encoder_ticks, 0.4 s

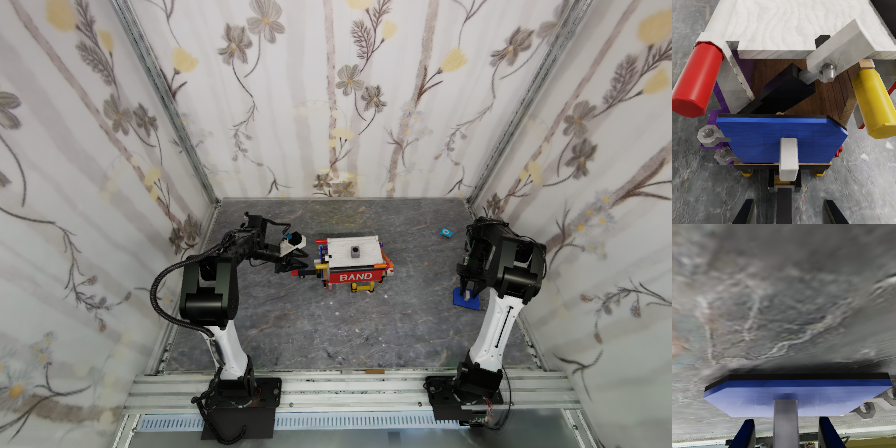R joints -17 129 95 -86 3 1, 282 -401 29, -51 11 -85, -28 -96 4, 35. L joints -1 108 72 -42 61 77, 359 154 118, 5 -87 -49, -100 -7 1, 37. Camera -127 63 893, 64 -2 -77, -1 -100 1
1856,3516,3131,1066,2084,2061,35,2041,3278,2862,1571,2738,2925,37

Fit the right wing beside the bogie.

1856,3508,3121,1079,2084,2060,34,2041,3278,2862,1571,2738,2925,38
